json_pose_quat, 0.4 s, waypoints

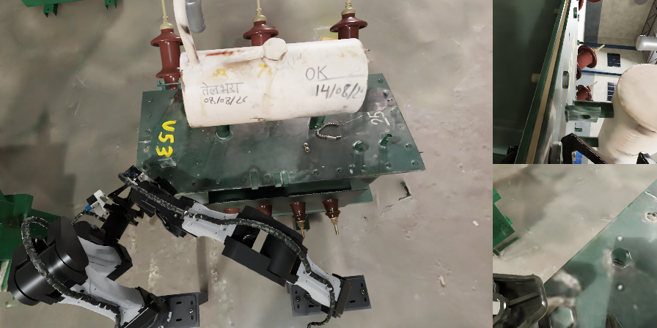R 340 260 17, 59 58 -56, 68 -73 -3, 45. L 331 283 24, 89 -43 -12, 14 0 99, 77. Camera 58 -22 803, 38 -2 -92, -10 -100 -1
{"right": {"position": [0.340, 0.260, 0.017], "rotation": [0.185, -0.825, -0.315, -0.431], "gripper": 0.045}, "left": {"position": [0.331, 0.283, 0.024], "rotation": [0.572, 0.622, 0.418, 0.334], "gripper": 0.077}}

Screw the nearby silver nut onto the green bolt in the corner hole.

{"right": {"position": [0.341, 0.269, 0.025], "rotation": [0.247, -0.783, -0.378, -0.428], "gripper": 0.047}, "left": {"position": [0.332, 0.282, 0.028], "rotation": [0.571, 0.624, 0.406, 0.346], "gripper": 0.076}}
